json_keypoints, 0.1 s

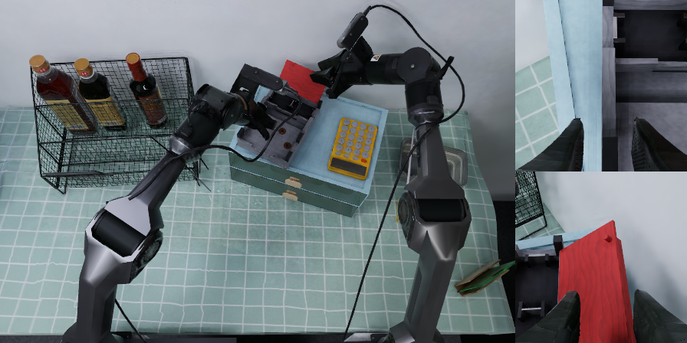R 557 -144 271, 45 66 -60, 84 -54 4, 29. L 484 2 220, 50 -27 -82, -48 -88 0, 25. Camera -1 1 937, 43 -1 -90, 0 -100 1
{"right": {"points": [502.7, -223.0, 342.5, 536.1, -130.3, 269.7, 577.3, -156.8, 271.5]}, "left": {"points": [423.9, 34.7, 318.0, 473.1, -18.0, 219.5, 494.9, 21.6, 219.6]}}

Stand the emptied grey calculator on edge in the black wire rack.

{"right": {"points": [502.5, -223.1, 342.4, 535.4, -130.0, 269.7, 577.8, -157.2, 271.5]}, "left": {"points": [423.3, 34.6, 313.1, 473.7, -19.3, 215.8, 496.0, 21.0, 215.9]}}
